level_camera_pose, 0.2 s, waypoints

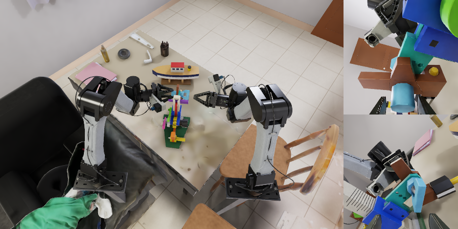R 108 740 552, -98 2 19, 14 74 65, 55. L -7 753 583, 99 7 15, -2 95 -31, 37. Camera 857, 0 85 53, 100 1 0
R527685388402502519514574565055 L498688396599507515498595469037

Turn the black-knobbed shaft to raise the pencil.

R527684383402506521521555581055 L490688395599507515498595469038
